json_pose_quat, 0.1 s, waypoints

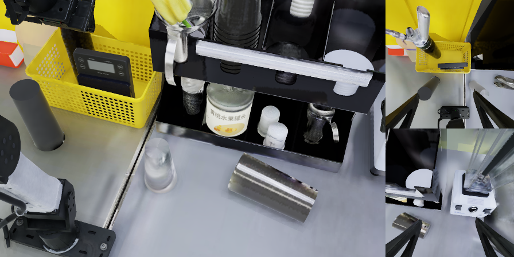R 256 -276 290, 75 6 -66, 13 -99 6, 92. L 268 316 311, 44 1 -90, 2 -100 0, 92. Camera -212 -52 770, 57 16 -81, 28 -96 0
{"right": {"position": [0.256, -0.276, 0.290], "rotation": [0.001, -0.908, -0.073, -0.413], "gripper": 0.092}, "left": {"position": [0.268, 0.316, 0.311], "rotation": [0.001, -0.974, -0.010, -0.226], "gripper": 0.092}}

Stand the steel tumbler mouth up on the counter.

{"right": {"position": [0.247, -0.264, 0.275], "rotation": [-0.038, -0.916, -0.131, -0.377]}}
